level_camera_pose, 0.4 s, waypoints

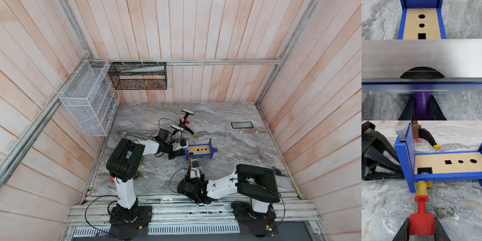R 60 843 330, -10 44 89, 100 4 9, 30. L 9 853 434, 78 62 8, 10 0 -100, 20. Camera 880, 0 78 63, 100 0 0
R515711333490544589600504509030 L502713358578562508510500400020

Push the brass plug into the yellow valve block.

R517714332492545589600501509016 L502713358578562508510500401006
